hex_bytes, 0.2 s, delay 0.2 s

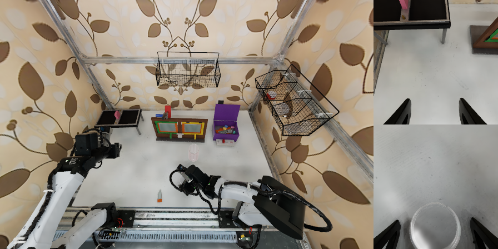R -11 781 238, -51 78 36, 58 0 82, 90. L -370 602 344, 1 72 70, 100 0 -1, 59. Camera 801, 0 78 63, 100 0 0

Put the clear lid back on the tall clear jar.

7FD7FD8037F67FA7F5318800800800800800800636
